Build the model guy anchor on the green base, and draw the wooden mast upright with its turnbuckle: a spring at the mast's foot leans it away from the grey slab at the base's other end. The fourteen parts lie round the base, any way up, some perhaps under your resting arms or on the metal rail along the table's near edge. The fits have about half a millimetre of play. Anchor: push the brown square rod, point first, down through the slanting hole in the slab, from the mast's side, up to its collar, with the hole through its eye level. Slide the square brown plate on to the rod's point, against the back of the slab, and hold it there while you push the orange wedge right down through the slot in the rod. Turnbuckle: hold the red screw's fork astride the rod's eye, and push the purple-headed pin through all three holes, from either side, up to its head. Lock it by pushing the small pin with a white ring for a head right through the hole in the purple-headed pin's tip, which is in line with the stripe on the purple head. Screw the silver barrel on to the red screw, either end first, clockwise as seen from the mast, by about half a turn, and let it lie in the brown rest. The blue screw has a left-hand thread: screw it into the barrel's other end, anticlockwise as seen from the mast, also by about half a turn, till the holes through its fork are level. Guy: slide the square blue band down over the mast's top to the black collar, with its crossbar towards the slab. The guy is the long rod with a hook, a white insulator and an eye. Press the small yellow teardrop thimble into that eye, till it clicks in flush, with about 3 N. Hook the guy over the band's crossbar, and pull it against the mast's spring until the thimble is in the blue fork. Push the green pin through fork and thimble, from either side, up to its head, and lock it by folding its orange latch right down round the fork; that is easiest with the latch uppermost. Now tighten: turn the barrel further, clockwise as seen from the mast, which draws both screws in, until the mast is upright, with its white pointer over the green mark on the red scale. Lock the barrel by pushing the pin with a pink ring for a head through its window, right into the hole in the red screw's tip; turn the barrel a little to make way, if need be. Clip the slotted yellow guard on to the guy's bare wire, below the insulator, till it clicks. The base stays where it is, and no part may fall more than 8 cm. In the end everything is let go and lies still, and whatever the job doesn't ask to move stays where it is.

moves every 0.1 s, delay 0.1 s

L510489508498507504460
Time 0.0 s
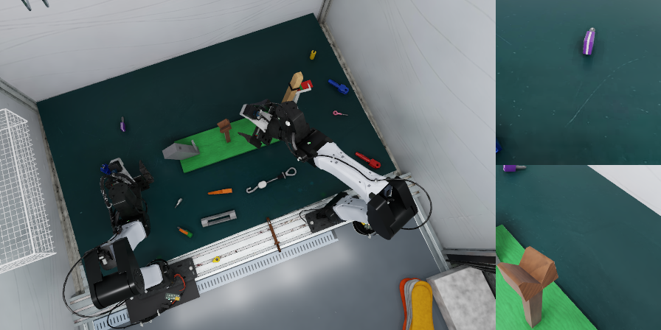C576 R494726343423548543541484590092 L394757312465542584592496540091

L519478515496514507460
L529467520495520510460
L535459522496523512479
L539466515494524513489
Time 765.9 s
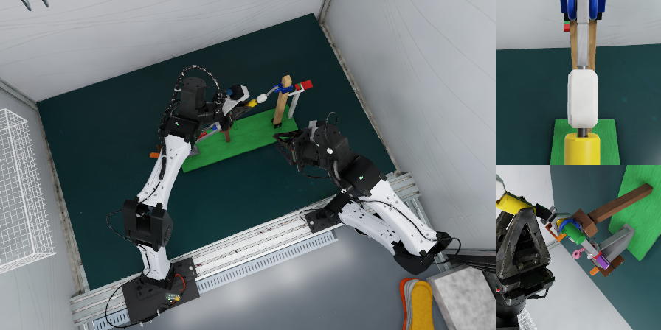C576 R516706320426550545522581446031 L497712348586537535537503407016

hold
hold
hold
hold
hold
hold
L501498500
L500498500
hold
hold
hold
L500498500
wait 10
L501501500
L502504500499500500490
L502507500
L502509500498500501490
L503512500
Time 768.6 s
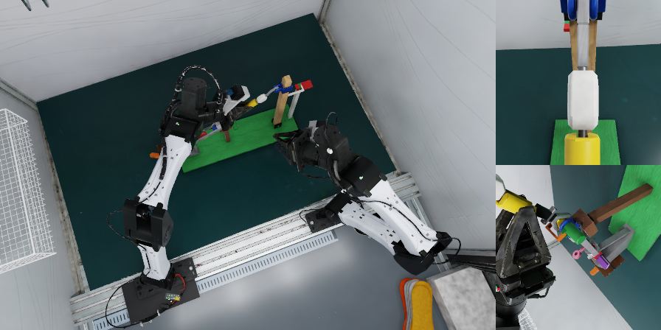C576 R516706320426550545522581446031 L498712348586536536537503407016

L503515499496500502490
L503517499496500502490
L503517499496500502490
L503519499495500502490
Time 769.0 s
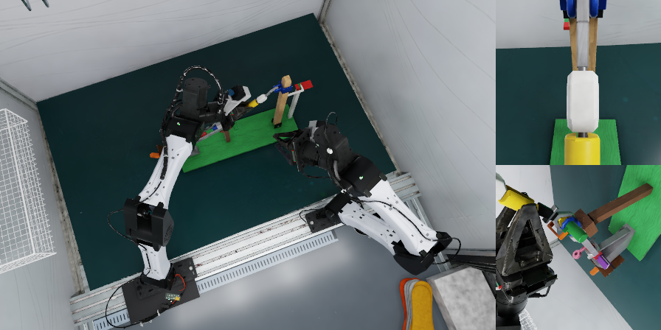C576 R516706320426550545522581446031 L498713349586537536537503407016

L502520498495500502490
L502521498494500502490
L502522498494500502490
L503525498493500503490
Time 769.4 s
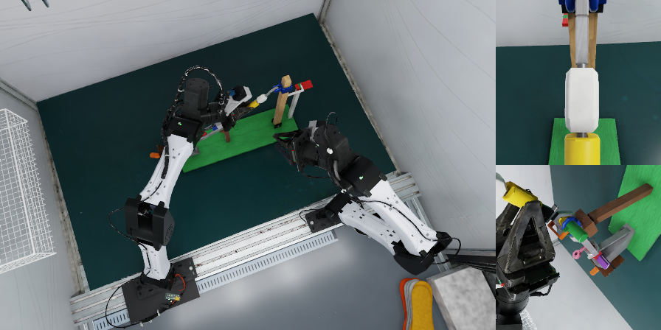C576 R516706320426550545522581446031 L499714349586538535537503407016

L503528497493500503490
L504530497492500503490
L504532497492499503490
L504532497492499503490
L503532497491499504490
L503532496491500504490
L503532496491500504490
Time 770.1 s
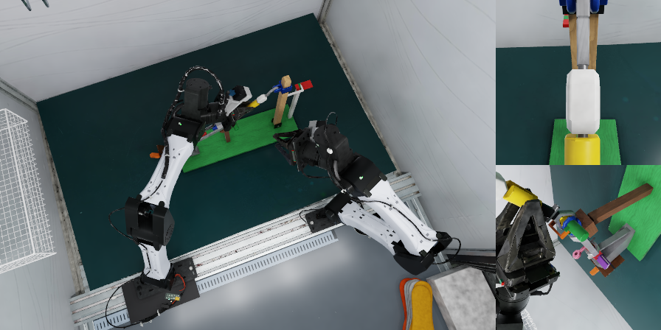C576 R516706320426550545522581446031 L499714349586537535537503407016

L503532496491500504490
L503532496491500504490
L503532496491500504490
L503532496491499504490
L503531496492499504490
L503531496492499504490
L502531496492500502490
L502532496492499499490
L501533496492499497490
L500533497492499497490
L499532496491498500490
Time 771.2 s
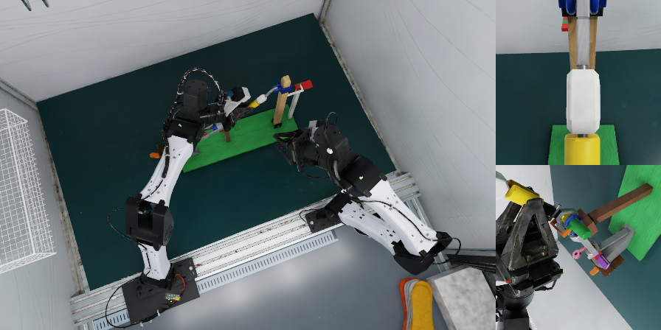C576 R516706320426550545522581446031 L499714349588532535536502407016

L499532496491498502490
L499532496490497503490
L499532496490497504490
L499532496490497505490
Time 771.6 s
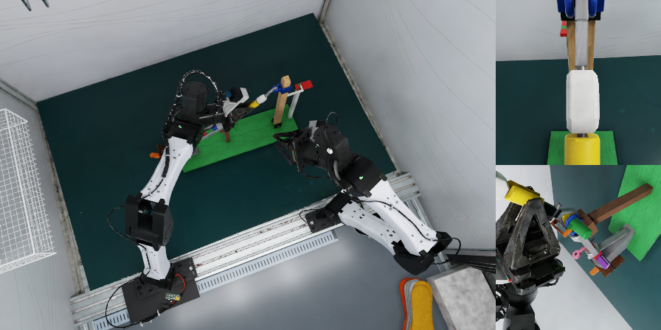C576 R516706320426550545522581446031 L499714349589529534535501406016

L499532496490497505490
L499532496490497505490
L499532496490497505490
L498525497492497505490
L498518497493497506490
L497511497495498507490
L496505498496498507490
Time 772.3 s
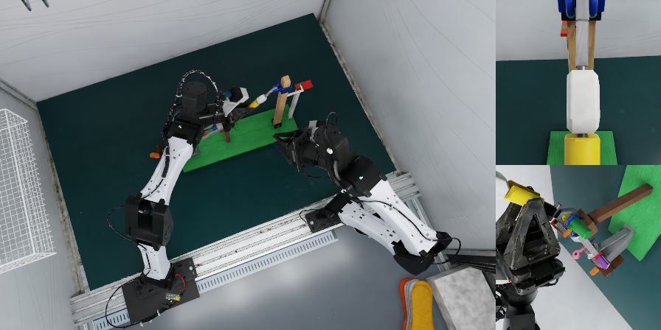C576 R516706320426550545522581446031 L499714349589530534536501407016

L496498498498499507490
L495492499500499506490
L496493499501500504490
L496495499
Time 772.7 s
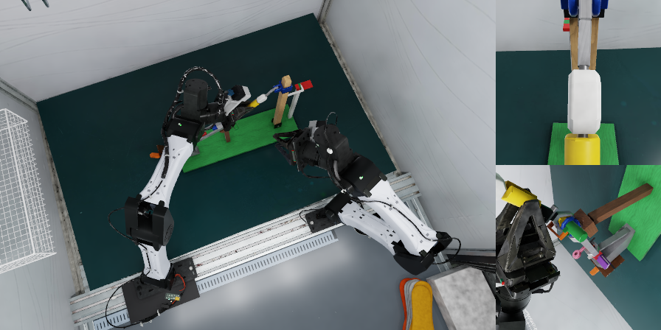C576 R516706320426550545522581446031 L499713349587535535537502407016

L497497499
L497496499
L497495500
L497495499
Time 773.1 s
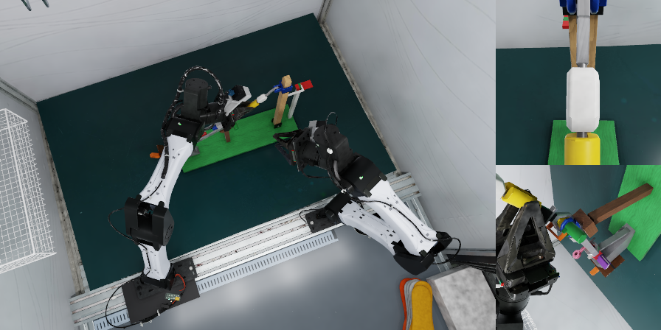C576 R516706320426550545522581446031 L499713349586536535537502407016

L497495499
L497495500
L497495500
L497495499
L497495500
L497495500
L497495500
L497495500
L497495500
L497495499
L498494500
L498495500
L498495500
L498495500
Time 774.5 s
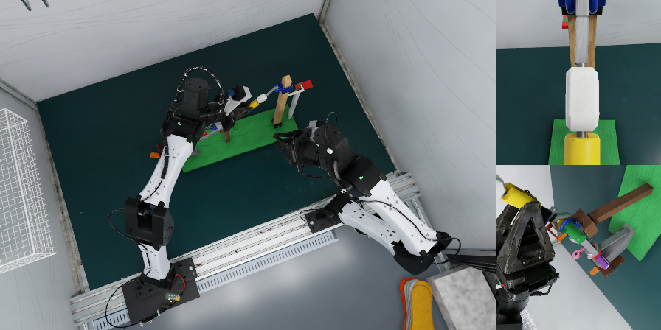C576 R516706320426550545522581446031 L498713349586537535537502407016

L498495500
L498495500
L498495500
L498495500
L498495500
L499495499
L500495499
L500496499
L500495499
L500495499501500500530
L500496499501500500530
L499496499501500500523
L499495500
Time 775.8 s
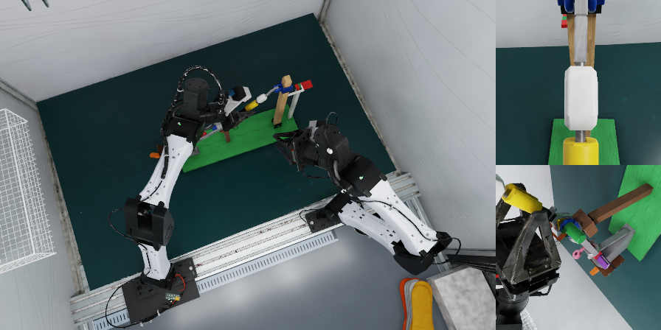C576 R516706320426550545522581446031 L498713348586537535537503407044

L499495500
L500495500
L496487498
L492479496
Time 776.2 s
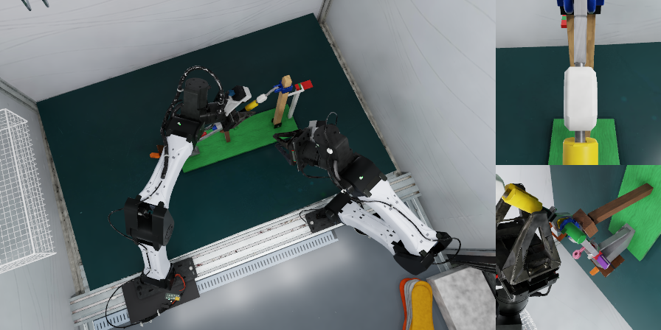C576 R516706320426550545522581446031 L498713348586537535536503407044

L489472494
L486467492
L484464490
L483460488
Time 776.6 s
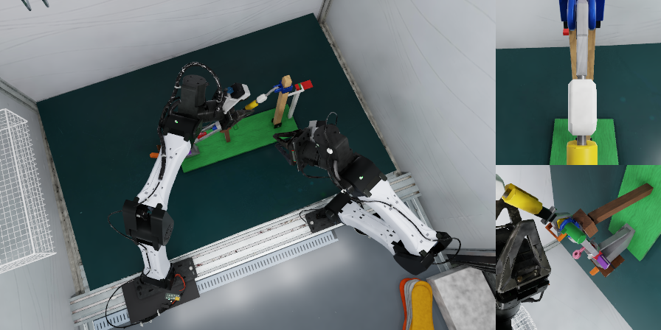C576 R516706320426550545522581446031 L497709348586538535537502407044

L484457486
L485455484502501498500
L489463484502502498500
L492471485502502498500
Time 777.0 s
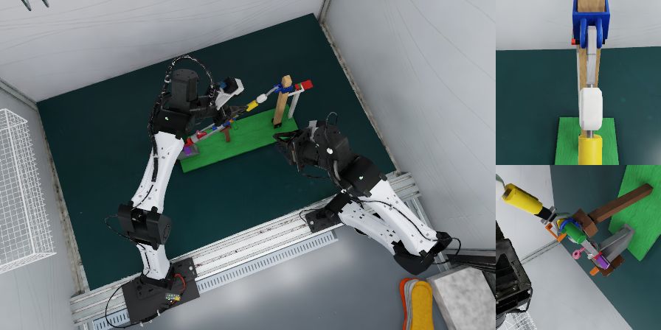C576 R516706320426550545522581446031 L493702348585539535538502407044

L495479487502502498500
L496482489502501498500
L496481491503501498500
L497481491503501498500
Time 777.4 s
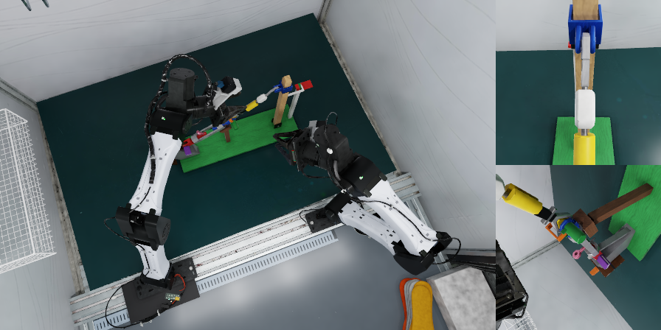C576 R516706320426550545522581446031 L492701347585539534537501407044

L497481491503501498500
L496480491503501498500
L496480492503501498500
L497480492503501497500
L497479492504501497500
